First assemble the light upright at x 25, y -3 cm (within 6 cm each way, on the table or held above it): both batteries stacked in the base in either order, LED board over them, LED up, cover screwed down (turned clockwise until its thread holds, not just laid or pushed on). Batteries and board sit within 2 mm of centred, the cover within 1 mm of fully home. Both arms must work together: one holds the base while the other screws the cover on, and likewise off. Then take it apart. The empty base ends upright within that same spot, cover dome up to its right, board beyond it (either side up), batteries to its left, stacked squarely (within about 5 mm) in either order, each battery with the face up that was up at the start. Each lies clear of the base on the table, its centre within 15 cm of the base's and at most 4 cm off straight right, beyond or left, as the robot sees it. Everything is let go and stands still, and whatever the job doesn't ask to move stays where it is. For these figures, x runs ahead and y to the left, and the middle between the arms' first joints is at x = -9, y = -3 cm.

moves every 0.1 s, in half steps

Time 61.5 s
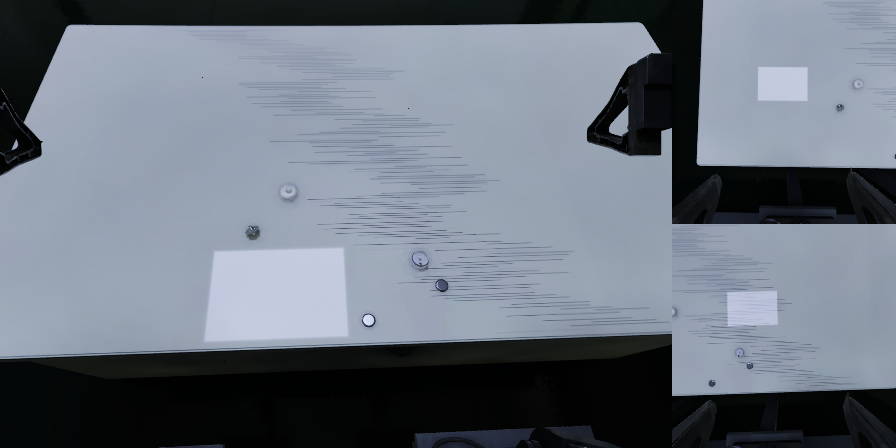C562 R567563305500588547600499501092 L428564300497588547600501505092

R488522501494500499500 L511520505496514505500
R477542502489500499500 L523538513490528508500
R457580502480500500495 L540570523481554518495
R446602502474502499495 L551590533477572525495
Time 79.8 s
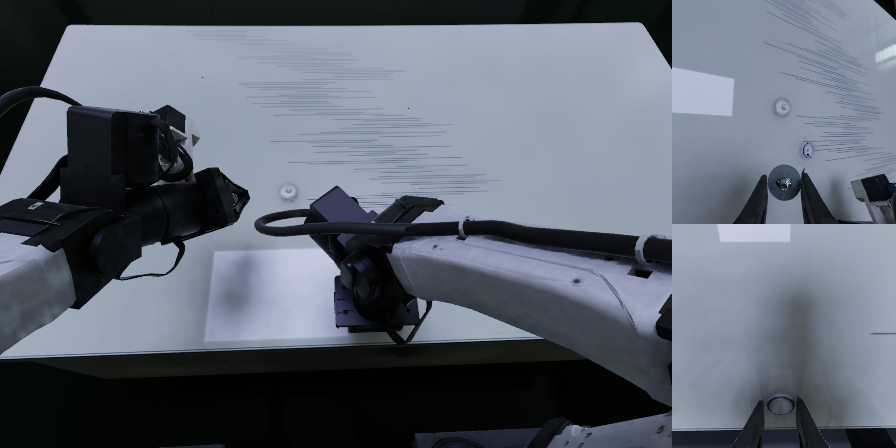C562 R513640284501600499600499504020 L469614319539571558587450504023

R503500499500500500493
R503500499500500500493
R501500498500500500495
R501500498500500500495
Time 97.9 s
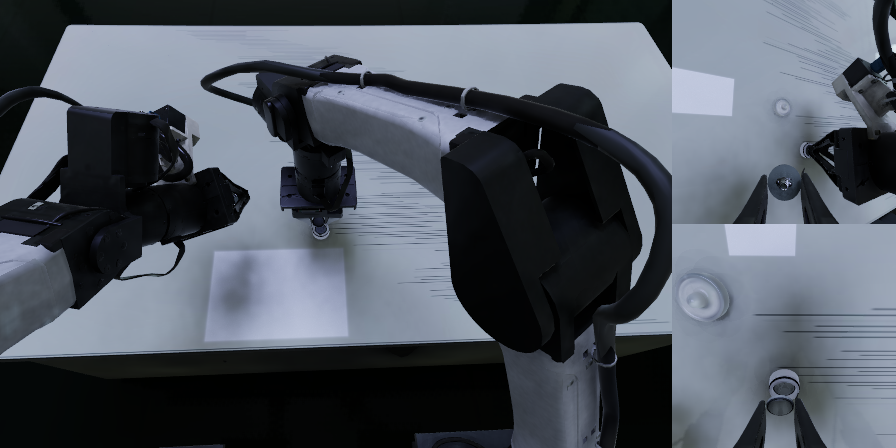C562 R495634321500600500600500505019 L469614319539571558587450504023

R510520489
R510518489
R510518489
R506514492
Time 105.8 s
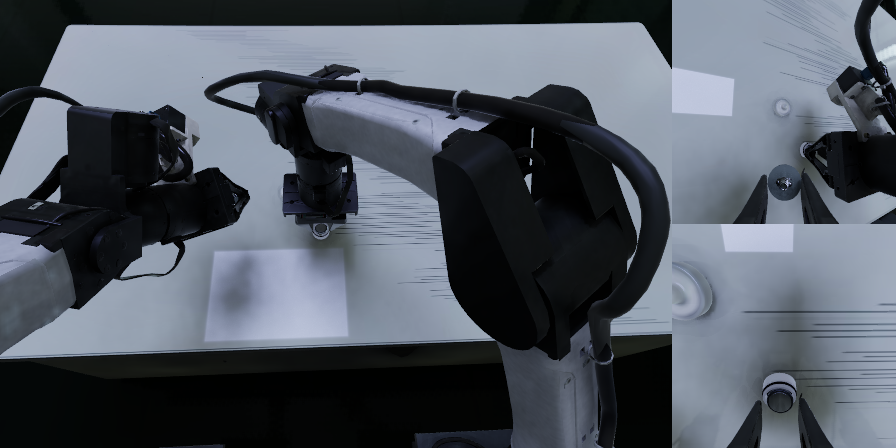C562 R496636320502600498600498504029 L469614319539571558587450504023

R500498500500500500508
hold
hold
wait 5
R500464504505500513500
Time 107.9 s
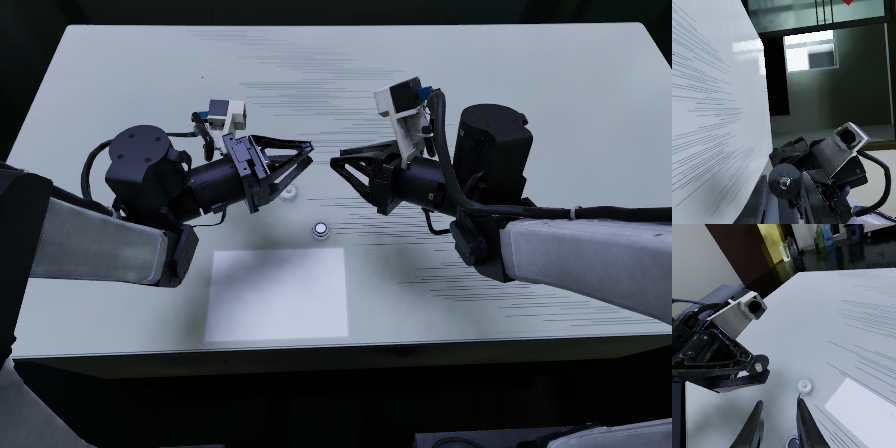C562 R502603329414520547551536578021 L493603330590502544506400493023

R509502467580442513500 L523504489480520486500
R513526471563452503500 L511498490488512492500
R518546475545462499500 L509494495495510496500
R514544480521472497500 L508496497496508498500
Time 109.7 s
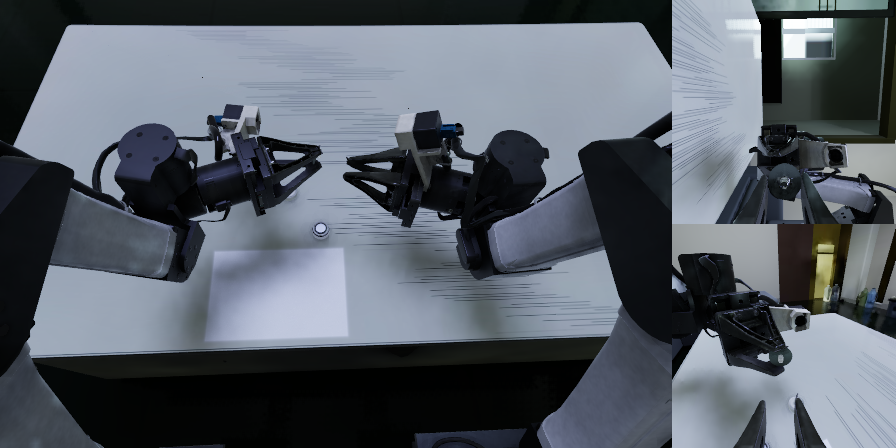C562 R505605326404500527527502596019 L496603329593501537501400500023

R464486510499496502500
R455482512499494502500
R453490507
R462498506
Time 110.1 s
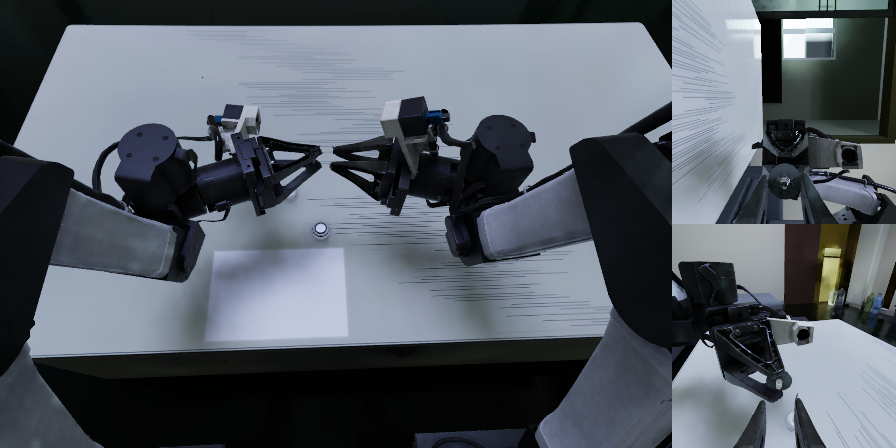C562 R500602328403499523523499597019 L496603329593501537501400500023

R475502506493502501500
R484504506493504501500
R489504504493504501500
R488504501496502500500
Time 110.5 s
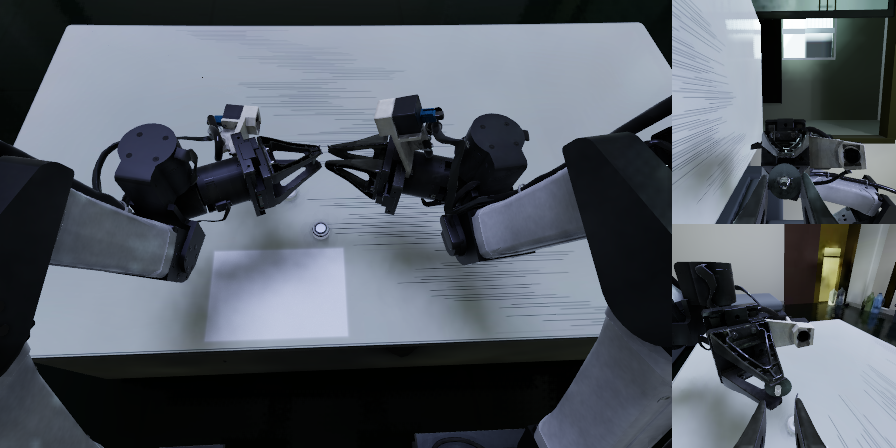C562 R499602328403499523523500597019 L496603329593501537501400500023

R488504501
R488502501
R490502502
R495502502
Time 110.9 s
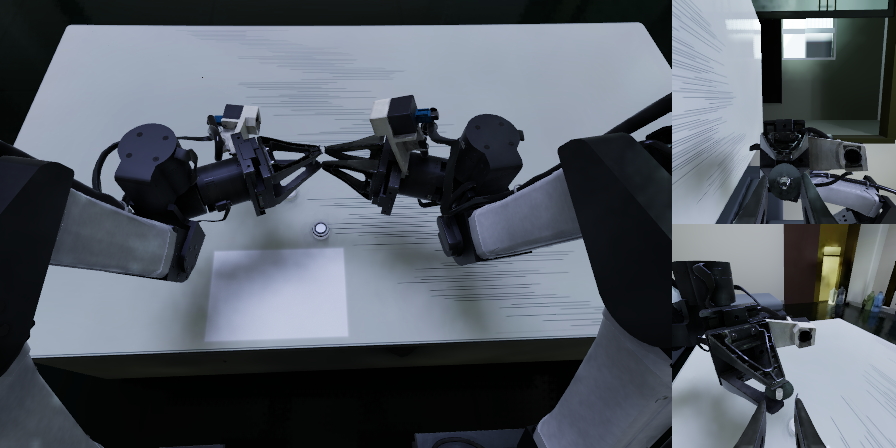C562 R497603328403499523523501597019 L496603329593501537501400500023

hold
hold
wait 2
R494500499
R489498499
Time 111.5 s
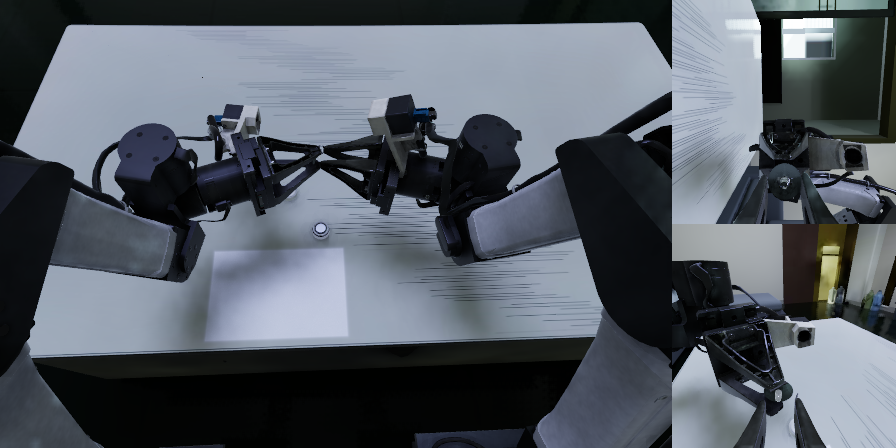C562 R497603328403499524524501597019 L496603329593501537501400499023

R487498500
R488498501
R493498501
hold
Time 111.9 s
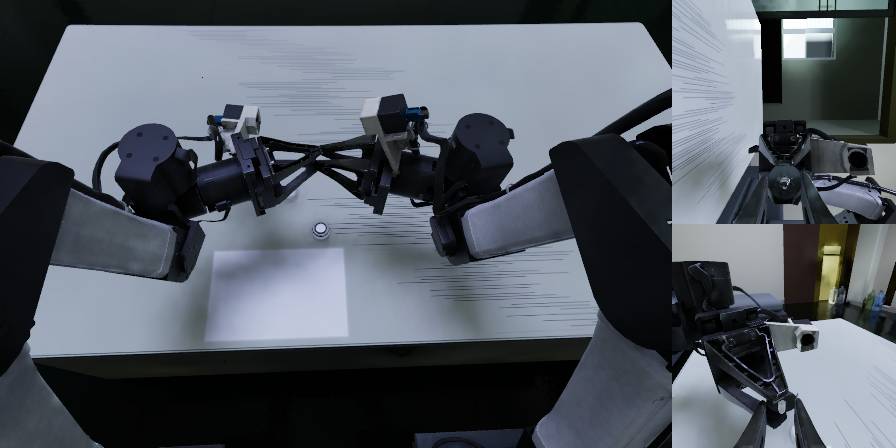C562 R495602328403499523523501597019 L496603329593501537501400499023

hold
hold
R499500502500502500495
R499500502500502500495
R501500503500502500493
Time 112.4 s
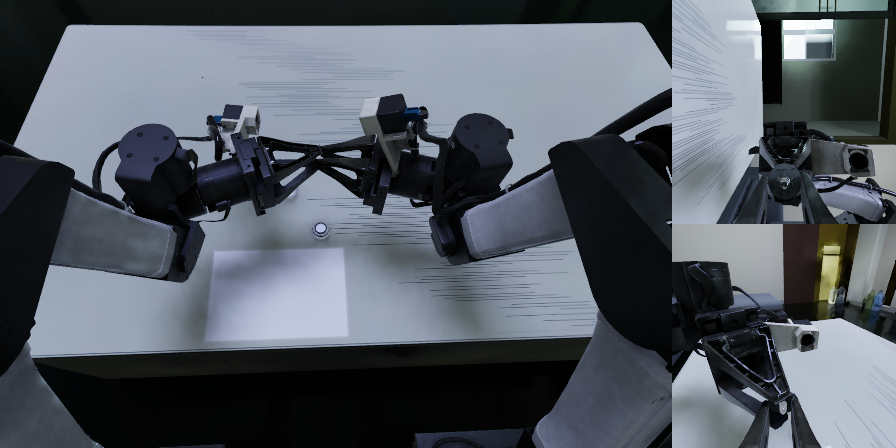C562 R494602328403499524524501597013 L496603329593501538501400500023

R502500501500502500494
R502500501500500500495
R501500498500500500495
R502500496500498500495
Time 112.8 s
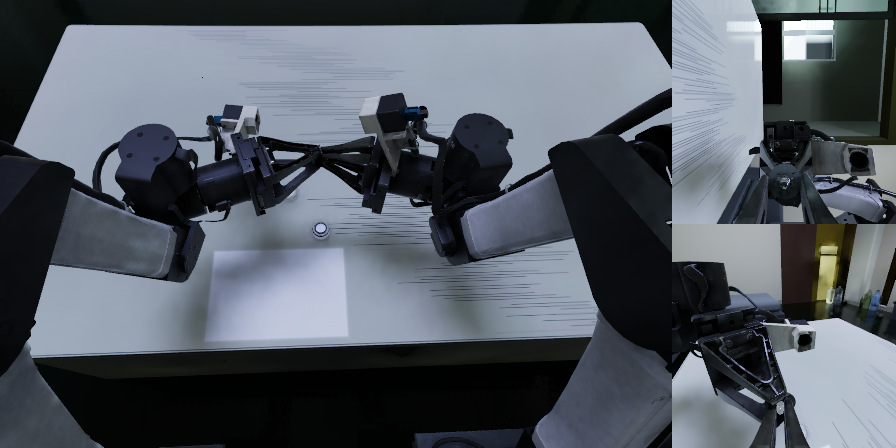C562 R495602329403499525525501597004 L496603329593501538501400500023

hold
hold
hold
R499500497500498500506
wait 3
L501498498500502500525
L501498498500502500525
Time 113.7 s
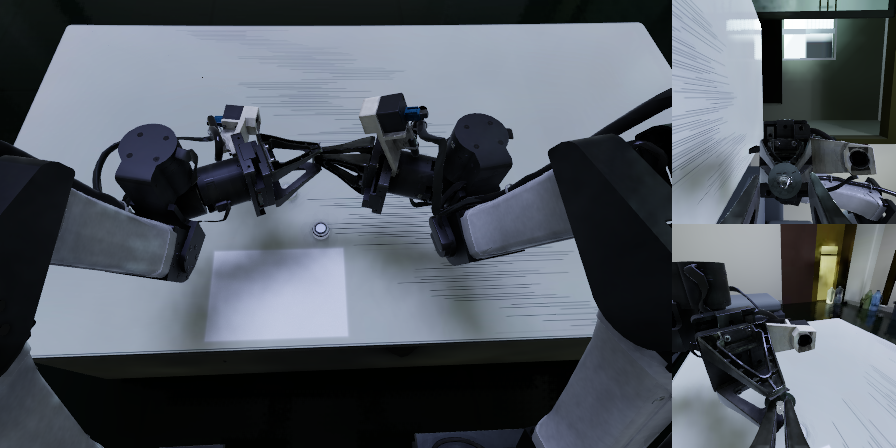C562 R495602329403499525525501597004 L496603329593501537501400500040

L500498500500500500513
hold
L498500504
L498500504
R517500497 L498500504
R532502493 L498500504
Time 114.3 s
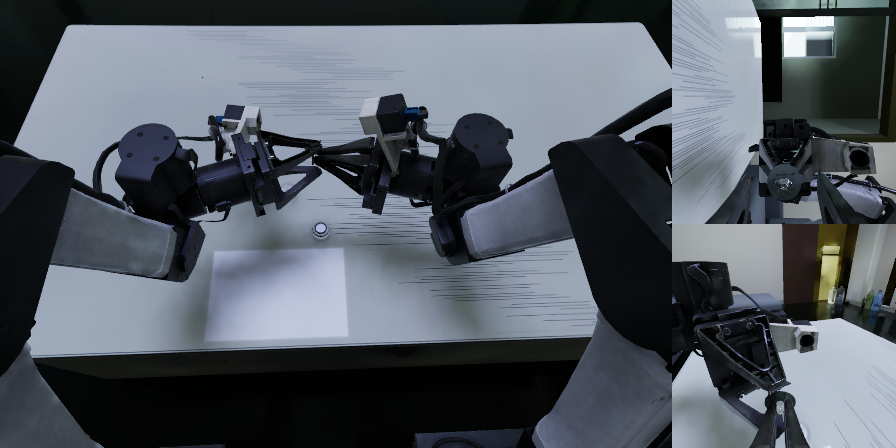C562 R495602328403499524523501597004 L496603329593501536501400500047

R535508487479508497500 L481500498
R539516487461516493500 L467500491
R524512487446524488500 L448502480501494503500
R513510495440534481500 L428500475502488505500
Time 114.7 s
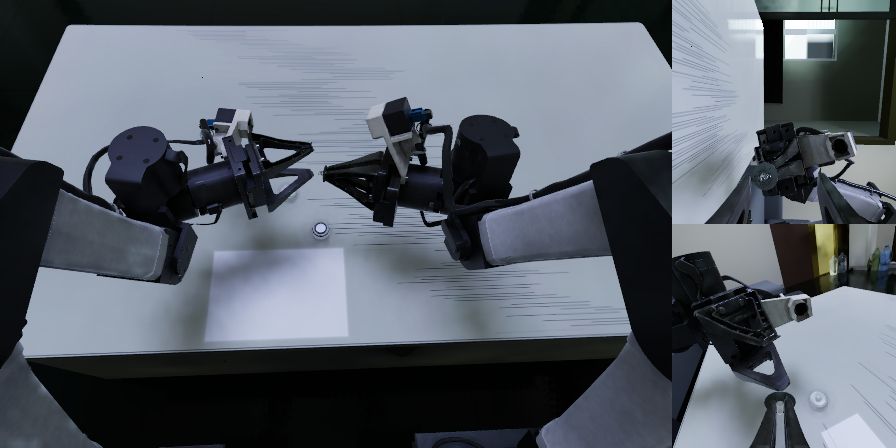C562 R499608325404514526529529591004 L491604328592502538502400501047

R507508503442540473500 L423502466506476520500
R503508508447542467500 L422508464509466533500
R497502516452540460500 L424506469519460553500
R499498526458540454500 L420508483525454569500
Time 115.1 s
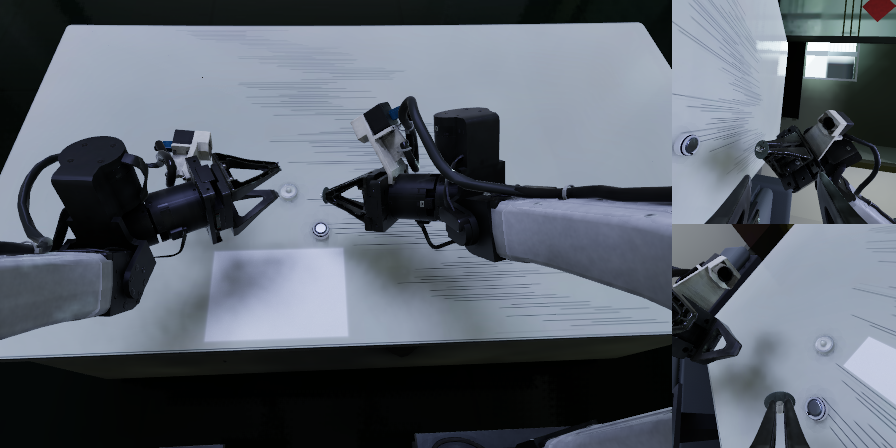C562 R498615321416546528552556564004 L481606321584520550517402511047

R501498527463538447500 L415514489525460584500
R503500528465536442500 L409520493522464594500
R504504529470534437500 L402522498516476602500
R506514529469532433500 L395510507516486609500
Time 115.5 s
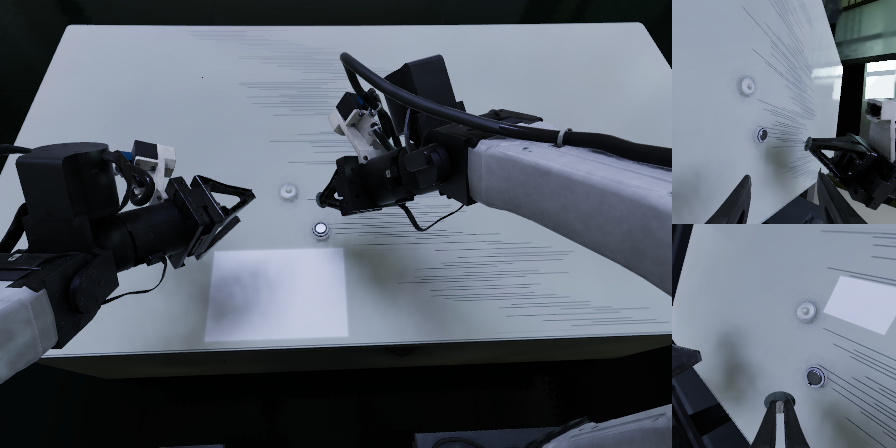C562 R497616320439577519576551540004 L470611314560555558556419518047

R509530524470528427500 L394508506507502613496
R510532522472524423500 L388514499498510614500
R509536524480518420500 L387518492485524612500
R511542525484514420500 L385522486475534610500
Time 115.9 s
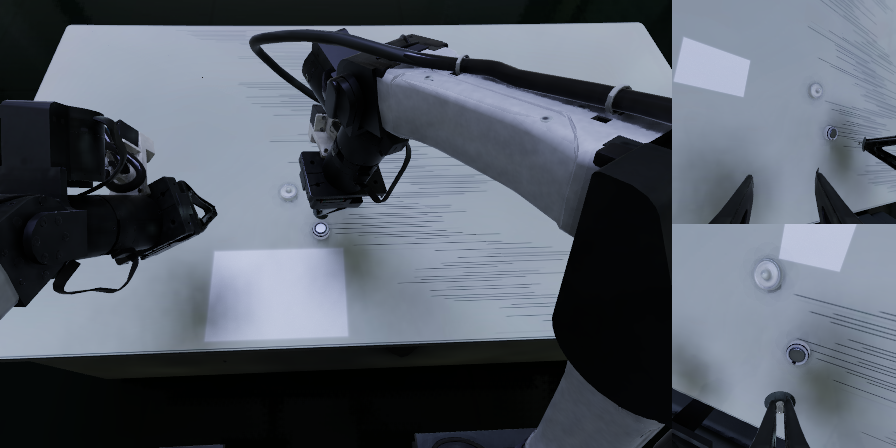C562 R496622319477597499594523525004 L455614310527584547590460519044

R511554523494510438500 L399522490475536592500
R513560524502506457500 L412518494478536576500
R516536518507506475500 L439510498485524551500
R513512515509504485500 L462506502495514531500
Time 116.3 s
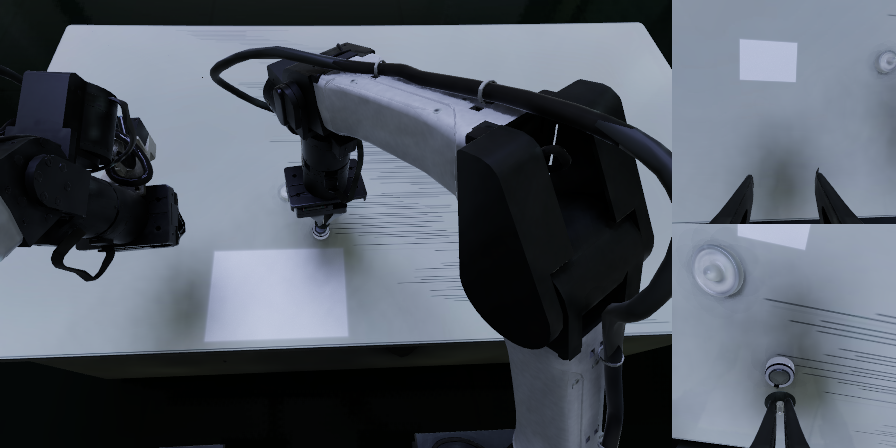C562 R497631320497600495598503521004 L445616308504594534600494506044

R508498512509502491500 L476502504499506517500
R507496510508500493500 L483502503499504511500
R505496509505498494500 L488502503498502508500
R504496506505498494500 L490502502499500506500
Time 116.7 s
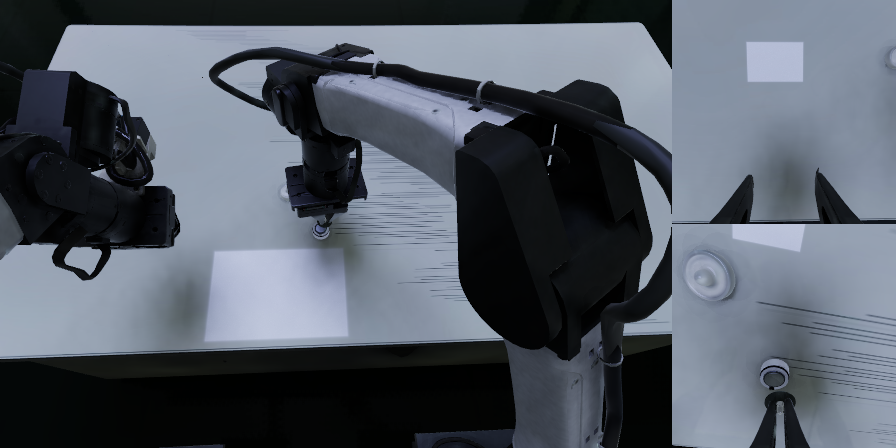C562 R497631321500600497598501521004 L443616309500594533600498503044

R501496507504498495500 L492502503
R503500503 L493502501
hold
hold
